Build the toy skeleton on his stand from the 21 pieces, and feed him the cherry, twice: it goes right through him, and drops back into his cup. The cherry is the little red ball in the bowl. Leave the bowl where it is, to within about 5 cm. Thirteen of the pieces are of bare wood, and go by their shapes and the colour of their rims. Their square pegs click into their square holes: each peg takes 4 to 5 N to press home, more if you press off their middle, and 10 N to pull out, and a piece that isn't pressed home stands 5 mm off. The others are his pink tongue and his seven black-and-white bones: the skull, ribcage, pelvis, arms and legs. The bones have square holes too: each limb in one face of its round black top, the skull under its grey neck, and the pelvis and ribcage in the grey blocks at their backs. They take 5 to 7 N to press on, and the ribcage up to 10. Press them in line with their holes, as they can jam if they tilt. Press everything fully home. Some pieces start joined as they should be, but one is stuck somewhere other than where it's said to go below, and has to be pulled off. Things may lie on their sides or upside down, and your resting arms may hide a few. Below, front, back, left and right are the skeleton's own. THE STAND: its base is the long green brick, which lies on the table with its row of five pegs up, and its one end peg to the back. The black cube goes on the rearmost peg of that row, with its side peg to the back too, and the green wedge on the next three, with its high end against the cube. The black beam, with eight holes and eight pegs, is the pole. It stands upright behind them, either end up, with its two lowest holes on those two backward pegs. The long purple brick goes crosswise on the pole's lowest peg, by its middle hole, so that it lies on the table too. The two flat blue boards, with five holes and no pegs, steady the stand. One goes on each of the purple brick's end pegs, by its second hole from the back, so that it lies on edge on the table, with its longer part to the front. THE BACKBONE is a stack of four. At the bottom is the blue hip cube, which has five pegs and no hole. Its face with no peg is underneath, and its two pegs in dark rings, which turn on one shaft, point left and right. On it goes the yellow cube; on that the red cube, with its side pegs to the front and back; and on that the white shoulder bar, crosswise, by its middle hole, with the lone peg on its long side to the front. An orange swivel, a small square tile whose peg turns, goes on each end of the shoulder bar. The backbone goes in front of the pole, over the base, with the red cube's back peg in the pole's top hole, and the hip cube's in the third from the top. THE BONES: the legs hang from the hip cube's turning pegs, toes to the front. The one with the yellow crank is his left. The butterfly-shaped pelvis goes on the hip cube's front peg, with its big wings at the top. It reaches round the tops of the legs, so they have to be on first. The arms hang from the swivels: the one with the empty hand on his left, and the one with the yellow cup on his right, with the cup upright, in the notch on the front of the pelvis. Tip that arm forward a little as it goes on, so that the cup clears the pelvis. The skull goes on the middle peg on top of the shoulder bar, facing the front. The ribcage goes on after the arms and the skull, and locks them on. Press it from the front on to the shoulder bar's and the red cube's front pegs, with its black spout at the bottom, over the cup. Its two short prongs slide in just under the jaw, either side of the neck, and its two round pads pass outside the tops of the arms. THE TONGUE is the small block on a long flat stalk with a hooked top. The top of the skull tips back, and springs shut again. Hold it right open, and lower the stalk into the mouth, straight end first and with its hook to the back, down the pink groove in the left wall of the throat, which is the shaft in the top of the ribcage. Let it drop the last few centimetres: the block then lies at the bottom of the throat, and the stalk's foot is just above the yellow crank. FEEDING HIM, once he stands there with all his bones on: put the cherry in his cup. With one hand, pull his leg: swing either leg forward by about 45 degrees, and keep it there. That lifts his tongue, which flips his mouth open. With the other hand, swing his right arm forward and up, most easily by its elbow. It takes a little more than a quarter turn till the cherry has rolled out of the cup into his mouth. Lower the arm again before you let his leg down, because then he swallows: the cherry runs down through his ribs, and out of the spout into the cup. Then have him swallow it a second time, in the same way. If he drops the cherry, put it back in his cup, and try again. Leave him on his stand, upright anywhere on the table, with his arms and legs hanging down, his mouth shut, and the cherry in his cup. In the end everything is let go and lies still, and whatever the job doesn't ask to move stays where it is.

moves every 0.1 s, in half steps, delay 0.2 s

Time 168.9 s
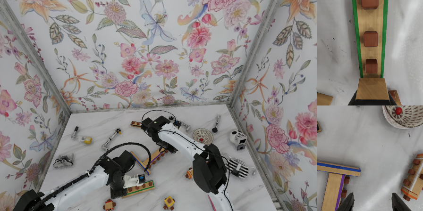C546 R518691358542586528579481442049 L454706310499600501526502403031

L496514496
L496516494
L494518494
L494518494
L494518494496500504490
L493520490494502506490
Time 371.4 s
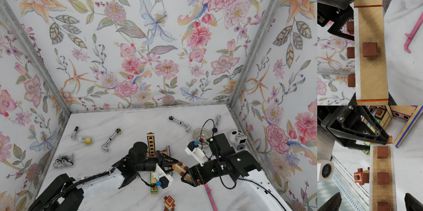C546 R528671315437576516570548552082 L519677330596527513481588457031

R491512523510506499500
R493510524510506497500
R493508524510504497500
R493508524510504497500
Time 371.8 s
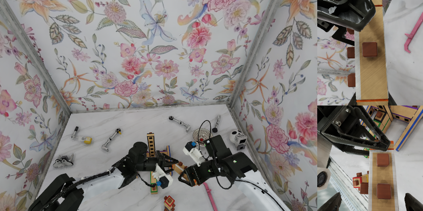C546 R526673315437576516571548552082 L519677330596527513481588457031

R493510524508504499500
R497508520508504499500
R499502520508506499500
R501498518508504499500
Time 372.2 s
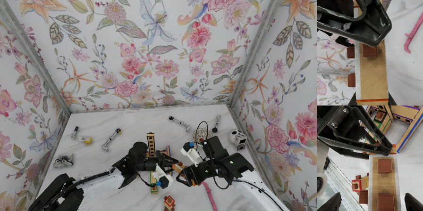C546 R524675316437576517571548552082 L519677330596527513481588457031

R501496516508504497500
R503496516508504497500
R503496516508504497500
R503496516508504497500
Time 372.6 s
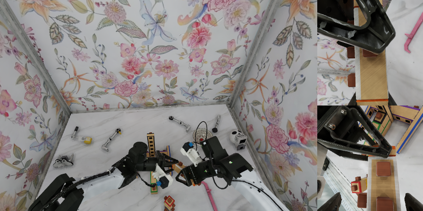C546 R524675316437576517571548552082 L519677330596527513481588457031

R503496516508504497500
R503496516508504499500
R503496516508504499500
R503496516508502499500
R503496516508502499500
R503496514508504499500
R503496514508504499500
R505494520510504497500
R506494524514504497500
R508492529516506495500
R508492533518506495500
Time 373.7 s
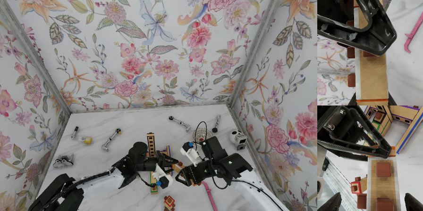C546 R524675317437576517571547552082 L519677330596527512481588457031

R508492529516506495500
R506492524514504497500
R505494514508502499500
R503494508504502498500
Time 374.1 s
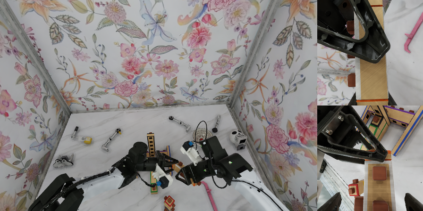C546 R524675318438576520572545553082 L519677330596527512481588457031

R502496502502500500500
R502496500
hold
R502496502
R502496502
R502496502
R502496502
R502496502
R502496502
R502496502
R502496502
R502496502
R500496502
hold
R500498502500500500460
R502498502500500500460
R500498502500500500460
